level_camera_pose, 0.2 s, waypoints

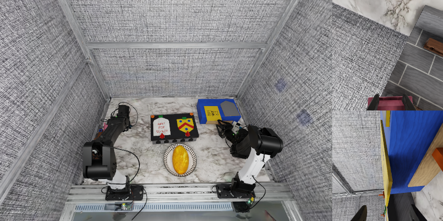R 364 791 529, -42 12 90, 5 99 -11, 52. L -360 729 464, -77 59 26, 4 44 -89, 28. Camera 889, 0 77 63, 100 0 0
R591698382458512590505599489052 L410682366423559526504544411028

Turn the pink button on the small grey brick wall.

L409680367421550536504562422024
